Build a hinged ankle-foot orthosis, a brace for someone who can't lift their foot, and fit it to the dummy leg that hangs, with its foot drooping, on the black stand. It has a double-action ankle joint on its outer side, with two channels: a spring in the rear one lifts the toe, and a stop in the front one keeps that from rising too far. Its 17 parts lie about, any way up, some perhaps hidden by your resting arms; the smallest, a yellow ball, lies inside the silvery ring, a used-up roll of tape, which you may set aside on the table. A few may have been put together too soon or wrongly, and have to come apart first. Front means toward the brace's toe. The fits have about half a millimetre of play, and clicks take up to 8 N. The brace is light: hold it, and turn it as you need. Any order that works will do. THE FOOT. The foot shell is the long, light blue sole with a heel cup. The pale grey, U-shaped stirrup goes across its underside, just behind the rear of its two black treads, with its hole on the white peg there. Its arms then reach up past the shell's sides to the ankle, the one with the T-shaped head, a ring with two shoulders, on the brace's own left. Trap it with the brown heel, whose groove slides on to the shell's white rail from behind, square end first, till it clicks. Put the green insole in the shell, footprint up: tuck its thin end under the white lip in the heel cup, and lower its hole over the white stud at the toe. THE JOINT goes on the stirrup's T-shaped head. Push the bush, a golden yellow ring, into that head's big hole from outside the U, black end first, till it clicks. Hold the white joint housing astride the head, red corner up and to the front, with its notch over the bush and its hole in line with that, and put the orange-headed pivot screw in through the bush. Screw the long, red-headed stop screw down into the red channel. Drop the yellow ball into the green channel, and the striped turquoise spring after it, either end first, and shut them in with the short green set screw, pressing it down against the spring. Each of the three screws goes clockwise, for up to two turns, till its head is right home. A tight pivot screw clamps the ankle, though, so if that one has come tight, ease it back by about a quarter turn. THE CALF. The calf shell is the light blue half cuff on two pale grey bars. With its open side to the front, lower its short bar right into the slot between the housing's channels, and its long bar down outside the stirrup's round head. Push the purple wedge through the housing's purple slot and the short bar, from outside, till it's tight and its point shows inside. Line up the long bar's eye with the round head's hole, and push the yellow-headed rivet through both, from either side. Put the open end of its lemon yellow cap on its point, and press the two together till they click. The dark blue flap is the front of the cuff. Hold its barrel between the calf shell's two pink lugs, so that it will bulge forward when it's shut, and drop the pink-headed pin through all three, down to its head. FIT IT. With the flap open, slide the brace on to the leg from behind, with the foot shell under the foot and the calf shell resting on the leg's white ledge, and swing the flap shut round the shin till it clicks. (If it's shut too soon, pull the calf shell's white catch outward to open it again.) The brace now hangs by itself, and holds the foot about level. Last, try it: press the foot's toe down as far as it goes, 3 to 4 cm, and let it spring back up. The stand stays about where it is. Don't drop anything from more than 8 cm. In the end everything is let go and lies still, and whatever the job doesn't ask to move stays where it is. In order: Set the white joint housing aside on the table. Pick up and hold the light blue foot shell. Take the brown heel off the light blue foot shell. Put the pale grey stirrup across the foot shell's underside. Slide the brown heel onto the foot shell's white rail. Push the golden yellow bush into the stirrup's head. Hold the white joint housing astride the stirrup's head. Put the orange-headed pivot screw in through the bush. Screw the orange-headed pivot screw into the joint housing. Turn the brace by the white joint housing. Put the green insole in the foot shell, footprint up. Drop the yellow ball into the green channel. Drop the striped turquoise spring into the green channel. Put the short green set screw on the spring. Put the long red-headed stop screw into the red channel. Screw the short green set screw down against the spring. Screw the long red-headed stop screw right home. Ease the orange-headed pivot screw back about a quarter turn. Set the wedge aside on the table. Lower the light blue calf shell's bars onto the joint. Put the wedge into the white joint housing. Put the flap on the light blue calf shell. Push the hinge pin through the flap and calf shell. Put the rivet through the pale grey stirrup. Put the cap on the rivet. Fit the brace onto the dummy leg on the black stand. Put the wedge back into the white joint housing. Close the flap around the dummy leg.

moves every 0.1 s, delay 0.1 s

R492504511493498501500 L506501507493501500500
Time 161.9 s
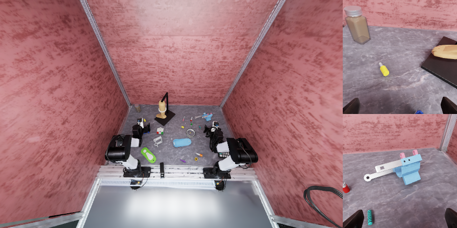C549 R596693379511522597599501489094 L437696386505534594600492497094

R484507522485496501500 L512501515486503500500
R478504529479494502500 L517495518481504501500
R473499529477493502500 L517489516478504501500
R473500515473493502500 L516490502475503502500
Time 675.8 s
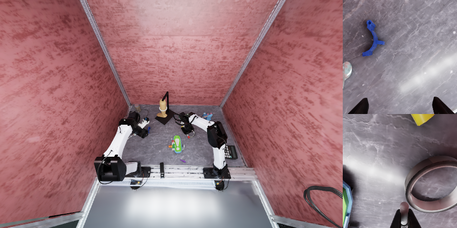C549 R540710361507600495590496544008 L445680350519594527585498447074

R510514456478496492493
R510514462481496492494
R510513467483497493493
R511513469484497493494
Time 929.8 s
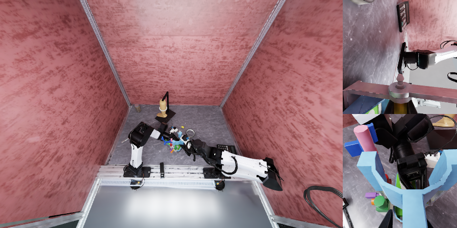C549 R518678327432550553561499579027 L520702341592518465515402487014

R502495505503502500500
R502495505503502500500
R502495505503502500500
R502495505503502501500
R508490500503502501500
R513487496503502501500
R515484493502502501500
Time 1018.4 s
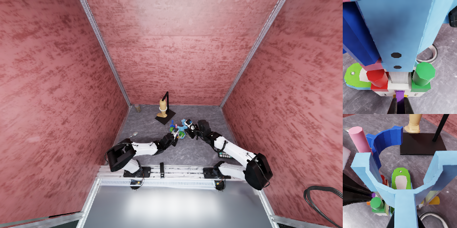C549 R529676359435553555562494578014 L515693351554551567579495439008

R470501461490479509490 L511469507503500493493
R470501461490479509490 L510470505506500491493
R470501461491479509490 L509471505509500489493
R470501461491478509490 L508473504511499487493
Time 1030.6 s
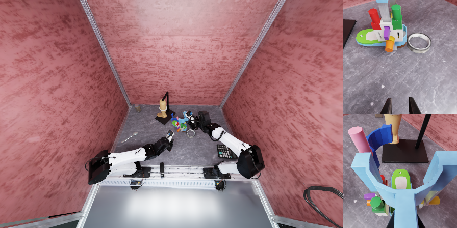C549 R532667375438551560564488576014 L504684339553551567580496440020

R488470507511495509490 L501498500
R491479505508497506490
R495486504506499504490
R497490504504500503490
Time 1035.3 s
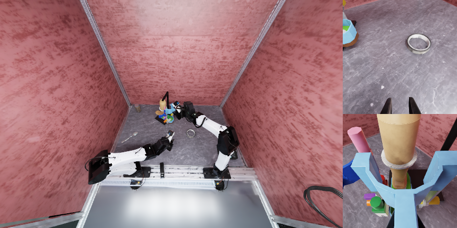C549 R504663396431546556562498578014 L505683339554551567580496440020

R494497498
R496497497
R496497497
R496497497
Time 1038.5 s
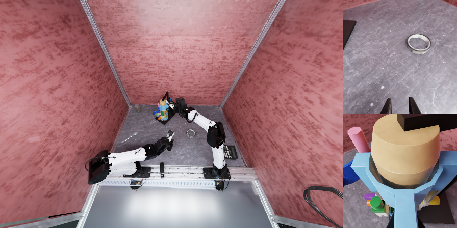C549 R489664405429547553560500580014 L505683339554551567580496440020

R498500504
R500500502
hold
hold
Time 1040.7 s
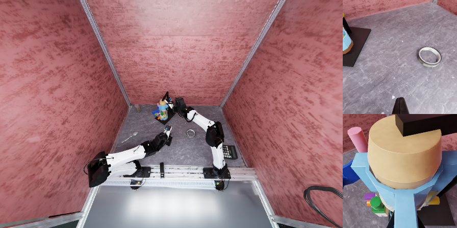C549 R489664406430547553560500580014 L500675349547547575586494450000

R502506502 L477485526502492504500
R503506502 L476484526502492504500
R505506502 L478486524502492505500
R504506502 L477486525502492505500
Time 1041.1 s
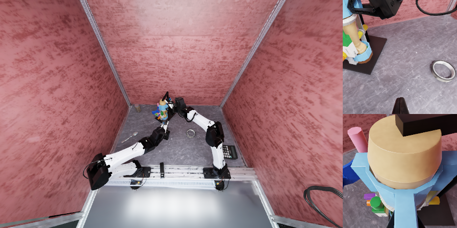C549 R489664406430547553560500580014 L493667358539542582591495460000

R504506502 L477488527502491506500
R504506502 L476491526501491506500
R504506502 L476491527501491506500
R504506502 L476491525500491505500
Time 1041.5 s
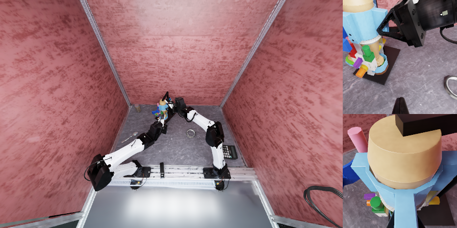C549 R489664406430547553560500580014 L487660367530538587595497469000

R504506502 L477492524500491505500
R504506502 L483496518500494504500
R504507502 L485500515499495504500
R504507502 L487502513499496504500
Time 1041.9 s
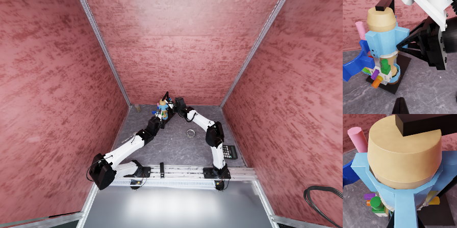C549 R489664406430547553560500580014 L482655373523536590597498476000

R504507502 L488500513499496503500
R504507502 L490500511499496503500
R504507502 L491500510499497503500
R504507502 L492501509499497503500
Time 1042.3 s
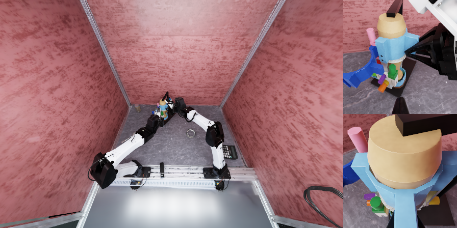C549 R489664406430547553560500580014 L479653377519535592598498480000

R504508502 L491502508499497503500
R504508502 L491502508499497503500
R503506502 L492503508499497503500
R503504501 L494504507499498503500
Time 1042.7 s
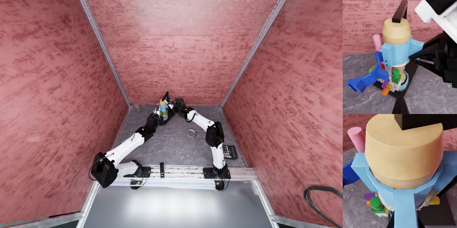C549 R489665406430547554561500580014 L478652378517534592598498483000

R502504501 L495505505499499503500
R502504501 L496505504
R503504501 L496504503
R503504501 L497504503
R502504500 L497504503
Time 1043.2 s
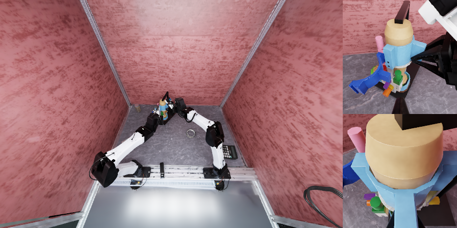C549 R489665406430547554560500580014 L477652379516534592599498483000

R502504500 L497504503
R502504500 L498503502
R503504500
R502504500
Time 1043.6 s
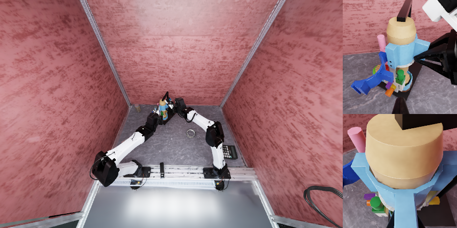C549 R489665406430546554560500580014 L476653380515535592599500484000

R502504500
R503504500 L503506508
R503504500 L504512517
R503504500 L506517524
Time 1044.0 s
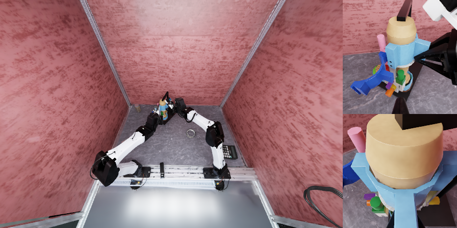C549 R489665406430546554560500580014 L477655382514536592599501485000

R502504500 L507516526
R503504500 L504509523502502497500
R503504500 L499502520502502497500
R503504500 L491496514500502497500
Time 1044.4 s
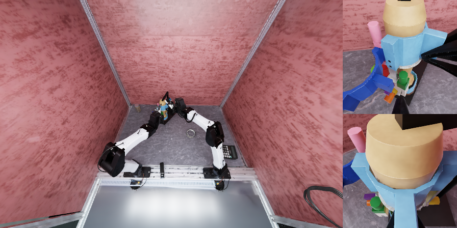C549 R489665406429546554560500580014 L476663389512539591599502486000

R502504500 L486492509497502498500
R502504500 L483494507494502499500
R503504500 L483499506490503501500
R503504500 L484506506487504502500
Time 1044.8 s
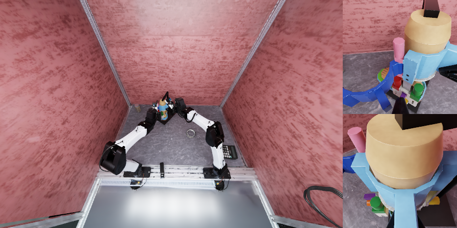C549 R489665406429546554560500580014 L469658394511539591599500488000

R503504500 L486511507484504502500
R502504500 L489515509483504502500
R502504500 L492516510483505502500
R502503500 L496515512484509502500
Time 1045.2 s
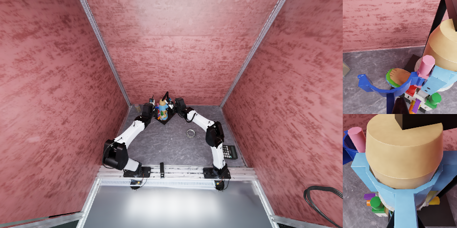C549 R489665406429546554560500580014 L463657400510549587599500488000

R503504500 L498514513486513502500
R503504500 L501513513488520502500
R503504500 L503512512490526502500
R503504500 L508511511491530502500
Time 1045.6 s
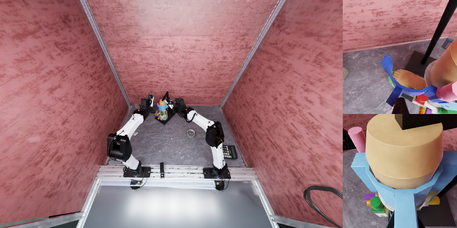C549 R489665406429546554560500580014 L460658408519557580597501476000

R503504500 L514510511492532502500
R502504500 L521509509493534502500
R502504500 L525509506493534501500
R502504500 L526510501493532501500
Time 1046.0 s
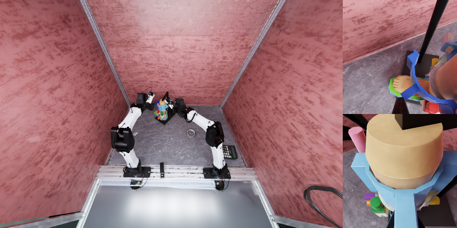C549 R489665406429546554560500580014 L462658416537560571587504451000

R503504500 L526510497493530500500
R503504500 L521510490493523500500
R503504500 L519510488493520499500
R503504500 L517510487492517499500
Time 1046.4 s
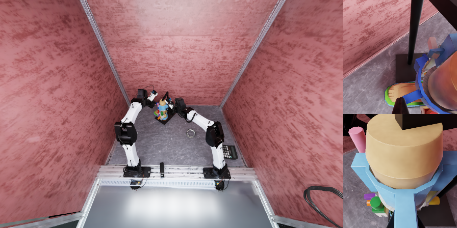C549 R489665406429546554560500580014 L466658419550562560574505433000

R503504500 L514509490493514498500
R502504500 L514510489493512498500
R502504500 L514511487492512498500
R503504500 L516510487492511498500
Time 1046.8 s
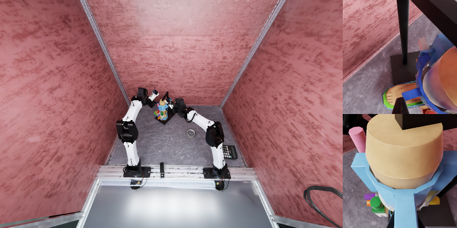C549 R489665406429546554560500580014 L468658419554564555567506426000

R503504500 L518510487492512498500
R503504500 L520511485492513497500
R502504500 L518511485492512496500
R502503500 L516511484492510496500
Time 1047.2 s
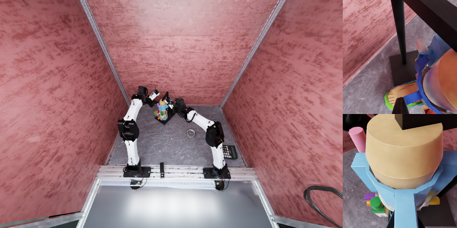C549 R489665406429546554560500580014 L469658420556565552562509422000

R502504500 L516511483491508495500
R503504500 L516511484491507495500
R503504500 L516511484491506495500
R503504500 L516511484491506494500
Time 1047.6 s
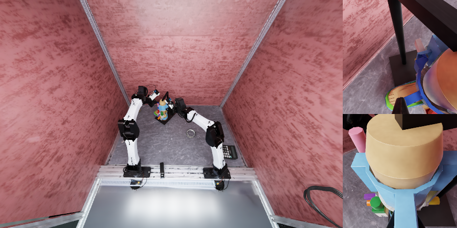C549 R489665406429546554560500580014 L469658420556565551561509421000

R503503500 L515511484491506494500
R502503500 L515511484491506495500
R502504500 L514511484491505495500
R503504500 L514511485491505496500
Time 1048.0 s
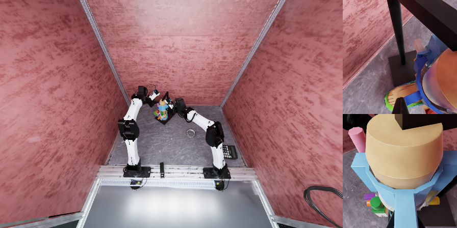C549 R489665406429546554560500580014 L469658420557564551561508421000

R503504500 L514510485491505496500
R503504500 L517510484492506495500
R502504500 L519509483492506495500
R503504500 L520507483493506495500
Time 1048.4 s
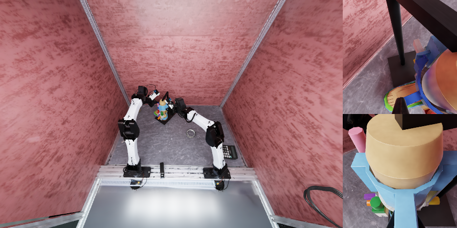C549 R489665406429546554560500580014 L469658420558564550560508421000

R503504500 L521507483493507495500
R503504500 L523506482493507495500
R502504500 L525505482494507495500
R502504500 L527505481494508495500
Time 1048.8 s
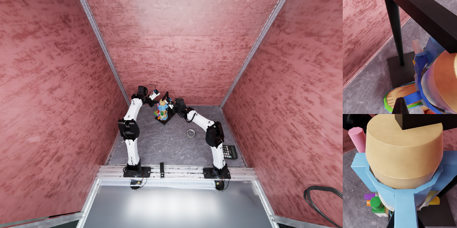C549 R489665406429546554560500580014 L470658420558564550560507420000

R503504500 L529504480494508494500
R503504500 L528503480494508495500
R503504500 L530502479494509494500
R502504500 L532501478494509494500
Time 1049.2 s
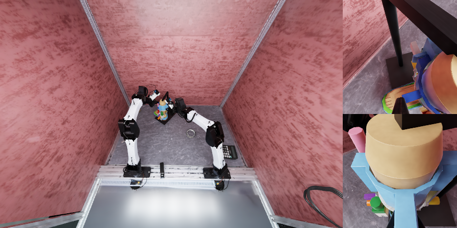C549 R489665406429546554560500580014 L470658420559564549559507420000

R503504500 L534500477494510494500
R503504500 L534500478494510494500
R503504500 L534500478494510494500
R502504500 L534499478495510494500
R502504500 L534499478495510494500
R502503500 L534499478495510494500
R503504500 L534500478494510494500
R503504500 L533500478494510494500
R503504500 L534500478494510494500
R502504500 L534499478495510494500
R503504500 L534499478495510494500
R503503500 L527499482496508495500
R503504500 L520500485496506495500
R502504500 L516500488497505496500
R502504500 L511500491497504497500
R503503500 L507500494498502498500
R503504500 L502500497499501499500
R503503500 L503500497
R502504499 L499499498
R502504499 L495499499499500499500
R502504500 L493499500
R502504500 L493499500
R503503500 L491498501
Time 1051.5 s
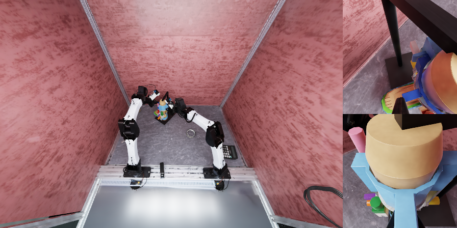C549 R489665406429546554560500580014 L470658420561563548559505419000

R502502500500501500490 L489497502
R503501500 L486497503
R502501500 L485496504502498502500
R502501500 L487496505502498502500
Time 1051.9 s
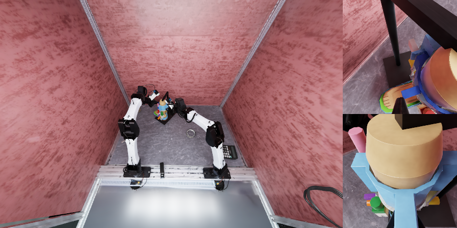C549 R489665406429546554560500580014 L469658419562564546557503418000

R502501500 L488496505503498502500
R502501500 L488494508504497502500
R502501500 L487493509505496503500
R502501500 L486492510505496503500
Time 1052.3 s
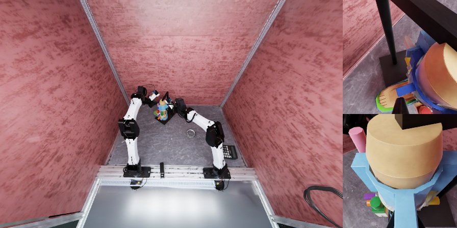C549 R489665406429546554560500580014 L470659418563564543556500417000

R502501500 L486492511506496503500
R502501500 L487493510506496503500
R502501500 L489496508504496503500
R502501499 L493497507504497503500
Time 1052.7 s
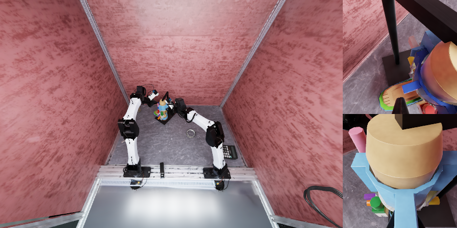C549 R489665406429546554560500580014 L468658419562563546557503418000

R502501500 L496497504503498502500
R502501500 L498498502
R502501499
R502501500
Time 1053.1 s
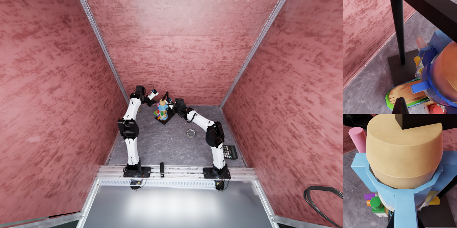C549 R489665406429546554560499580014 L467658421560563549559506419000

R502501500 L500498497
R502501499 L501496497
R502501500 L501495497
R502501499 L501496498
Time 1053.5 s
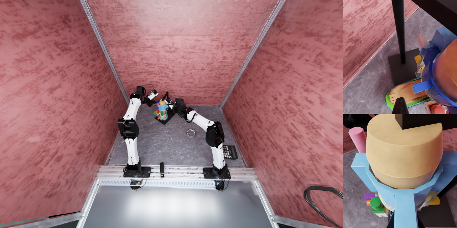C549 R489665406429546554560499580014 L466659421560564548559506419000

R502501499 L501495498
R502501499 L501495498
R502501499 L501495498
R502501499 L501497499
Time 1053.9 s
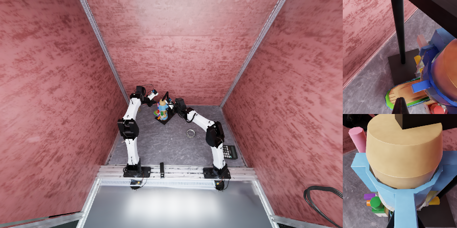C549 R489665406429545554560499580014 L466657421560563549559507419000

R502501499
hold
R502501499
R502501499
R503501498
R504502497
R504502497
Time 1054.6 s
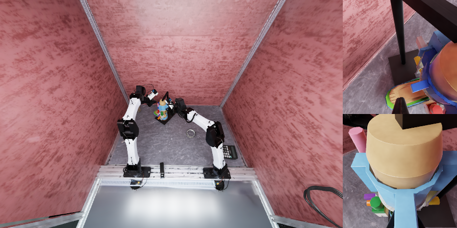C549 R489665406429545554560499580014 L466657421560563549559507419000

R504502498
R504502498
R504501497
R504501497
R504502498
R504501497
R504501497
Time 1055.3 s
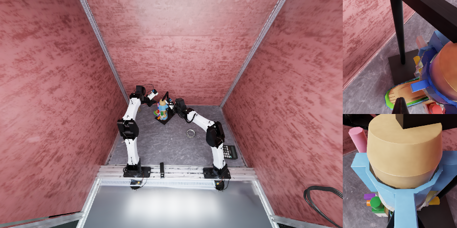C549 R489665406429544555560499580014 L466657420560563549559507419000

R504502497 L500502500
R503502498 L500503500
R503502498 L500503500
R502502499 L500503500
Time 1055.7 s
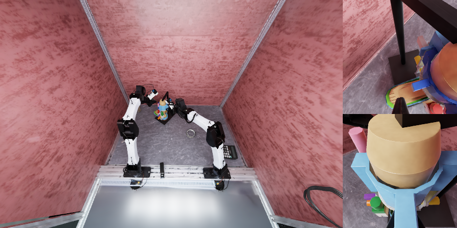C549 R489665406429545555561499579014 L466656420560563549559507419000

R502502499 L500503500
R501502499 L500503500
R501502499 L500502500
L500502500
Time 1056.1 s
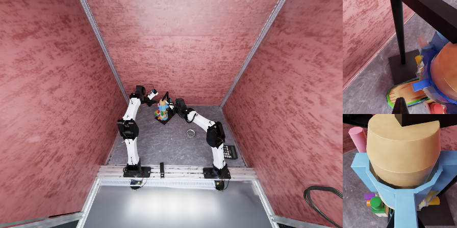C549 R489665406430545555561499579014 L466657420560563549559507419000

L500502500
L501502500
L500502500
L500502500
L500502500
L501502500
L500502500
L500502500
L500502500
R501501500500499500519
R501501499500499500519
R501502499499499500516
R497510499
R494519498497498498500
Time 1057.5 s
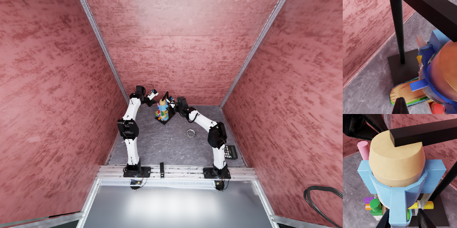C549 R491659406429542556561498579031 L467657420560563549559506419000

R494520499497499497500
R495520500497499497500
R496520501497499497500
R497518501497499498500
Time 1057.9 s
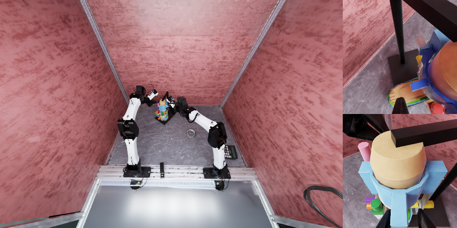C549 R491661406429543556561499579031 L467657420560563549559506419000

R497512500
R504501495
R510492491
R516488486500500500509
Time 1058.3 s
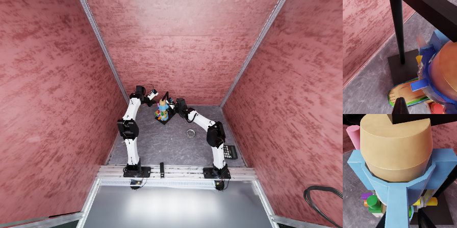C549 R491666406429546554561500580031 L467657420560563549559506419000

R520480484501500500509
R518470485503500502505
R518466488504500503500
R518472490504501502500
